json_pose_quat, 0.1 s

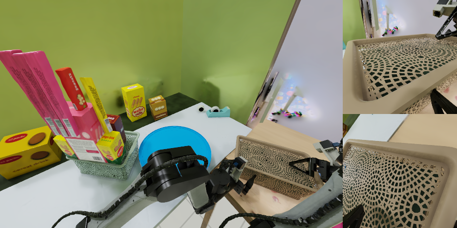R 221 -507 89, 69 36 -63, 2 -87 -48, 93. L 241 -304 53, 53 -85 1, -85 -53 1, 85. Camera -84 -4 554, 83 1 -55, 0 -100 -1
{"right": {"position": [0.221, -0.507, 0.089], "rotation": [0.235, -0.899, 0.084, -0.360], "gripper": 0.093}, "left": {"position": [0.241, -0.304, 0.053], "rotation": [0.348, 0.617, -0.341, 0.618], "gripper": 0.085}}

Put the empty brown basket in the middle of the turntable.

{"right": {"position": [0.225, -0.478, 0.103], "rotation": [0.296, -0.879, 0.107, -0.358]}, "left": {"position": [0.227, -0.309, 0.080], "rotation": [0.369, 0.581, -0.363, 0.628], "gripper": 0.081}}
